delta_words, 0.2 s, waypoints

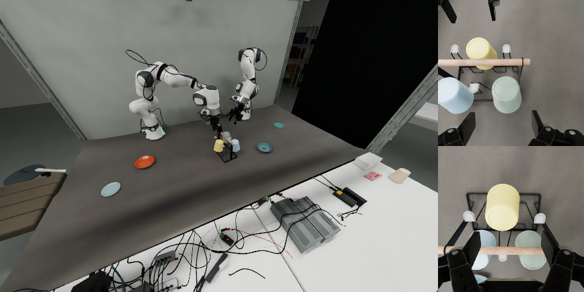R -20 598 930, 9 99 7, -50 -2 87, 76. L 111 586 1073, -40 88 -24, -49 1 87, 76. Camera 828, 0 62 78, 100 0 0

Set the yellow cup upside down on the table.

R right 10 down 58 near 12 ccw 1 tipright 1 open 1 L right 0 tipaway 0
